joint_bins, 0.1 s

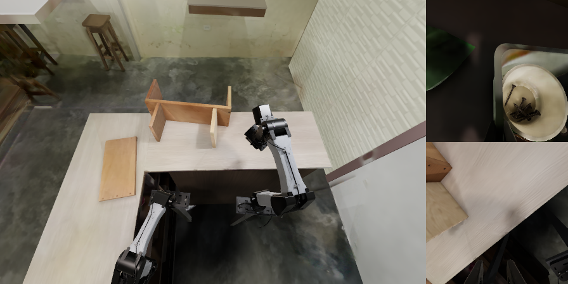R joints 17 75 90 -85 0 57, 244 -160 596, 32 9 -94, -61 -74 -28, 25. L joints 167 169 72 37 40 37, -373 429 73, -22 71 -67, 89 42 15, 7. Camera -170 6 1317, 48 2 -88, 7 -100 2

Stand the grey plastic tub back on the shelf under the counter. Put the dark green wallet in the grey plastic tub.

128 128 128 128 128 128 69 128 128 128 128 128 128 0
